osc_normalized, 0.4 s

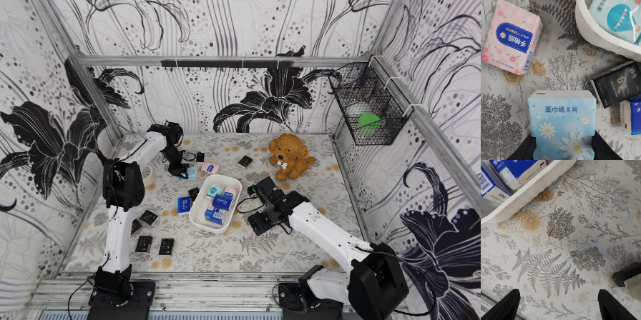R 215 -159 118, 28 19 -94, 56 -83 0, 80. L 454 158 70, -1 -27 -96, -100 -4 3, 44. Camera -142 -84 888, 63 1 -77, 1 -100 0

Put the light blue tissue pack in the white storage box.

[0.000, 0.000, 0.000, 0.000, 0.000, 0.000, -0.79, 0.000, 0.000, -0.005, -0.001, -0.005, 0.002, 0.32]
